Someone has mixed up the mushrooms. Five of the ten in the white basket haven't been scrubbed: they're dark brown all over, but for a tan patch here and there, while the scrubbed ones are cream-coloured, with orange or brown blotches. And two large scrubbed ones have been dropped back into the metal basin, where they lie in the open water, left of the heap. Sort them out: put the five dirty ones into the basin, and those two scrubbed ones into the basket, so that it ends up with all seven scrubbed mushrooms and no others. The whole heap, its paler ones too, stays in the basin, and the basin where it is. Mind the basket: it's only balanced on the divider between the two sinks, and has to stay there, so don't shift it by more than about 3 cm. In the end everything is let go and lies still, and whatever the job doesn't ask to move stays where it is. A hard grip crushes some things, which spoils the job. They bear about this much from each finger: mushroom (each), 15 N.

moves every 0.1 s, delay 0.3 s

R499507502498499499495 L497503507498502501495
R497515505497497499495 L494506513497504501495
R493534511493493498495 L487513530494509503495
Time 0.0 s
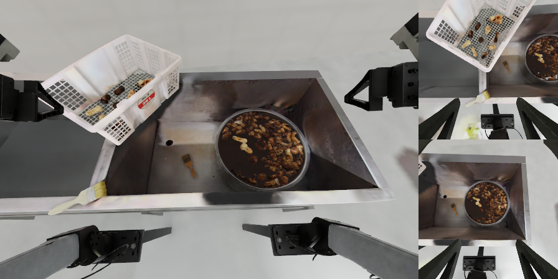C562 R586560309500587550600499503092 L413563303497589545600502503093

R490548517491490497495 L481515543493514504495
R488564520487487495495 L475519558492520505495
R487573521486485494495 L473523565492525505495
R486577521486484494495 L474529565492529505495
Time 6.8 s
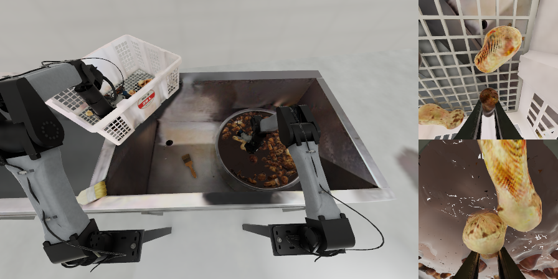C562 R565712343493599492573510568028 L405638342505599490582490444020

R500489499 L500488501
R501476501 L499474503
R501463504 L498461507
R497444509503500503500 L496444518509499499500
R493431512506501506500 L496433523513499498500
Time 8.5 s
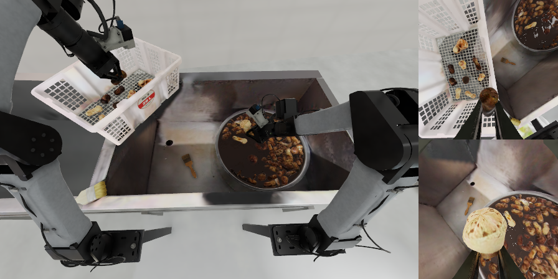C562 R545646340443573538571519568028 L436582350512595529574511433020

R471444489511494518500 L556543487493499490500
R478459490507495514500 L555544489494500489500
R485474492503496508500 L554551490493501489500
R489482494501497505500 L553559491492502489500
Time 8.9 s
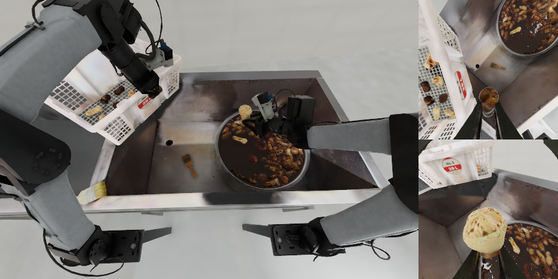C562 R536621339427545552564519574028 L460596347519596522570503429020

R491484496502497503500 L551568491492503490500
R492485497503497502500 L550571490493504491500
R492485497503497502500 L549569490495505491500
R492485498503498502500 L549567490497506491500
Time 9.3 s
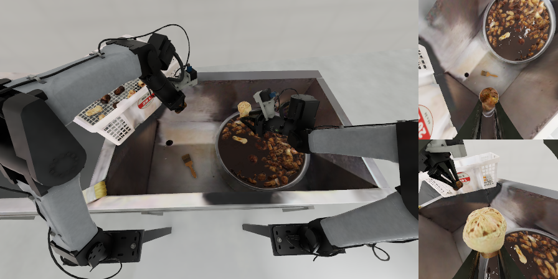C562 R533616338423538551562522576028 L479615345528594518566494425020

R493488498503498501500 L549566488499507492500
R496493499 L550566487501508493500
R499497500 L551565485504511494500
L552565485507512496500
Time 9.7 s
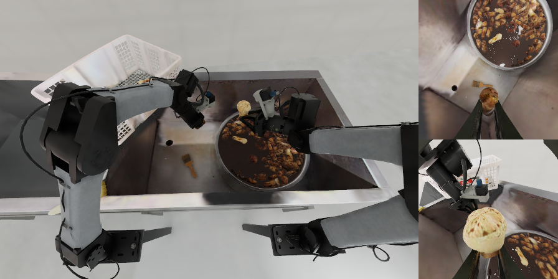C562 R532614337422536551560522577028 L495640344537592515559489420020

L553563485511516499500
L553562486516519502500
L557554492524521505500
L560545498530523506500
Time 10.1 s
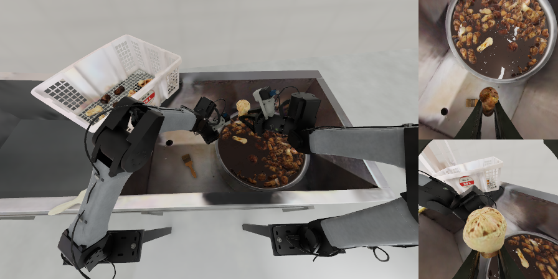C562 R531613337421536550559522577028 L513664340545588516547493412020

L558538502532522507500
L552536504532521508500
L538534508526516507500
L529532512521511506500
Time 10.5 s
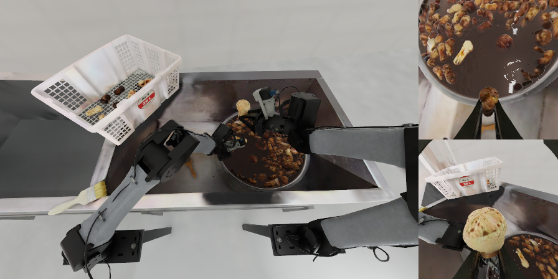C562 R531613337421536550559522577028 L532688332546586524524514404020

L519523518514505503500
L514514520509502500500
L511504518506500499500
L511498516505499498500
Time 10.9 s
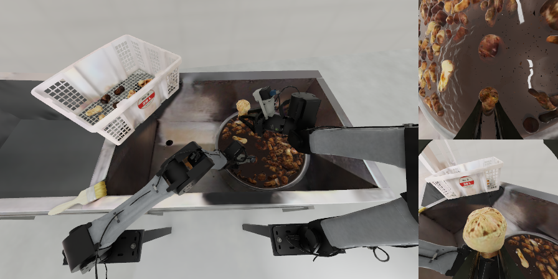C562 R531613337421535550559522577028 L544704329545583534503537407020

L508494513504499498500
L506493510503499498500
L504493508502499498518
L504493509502499498518
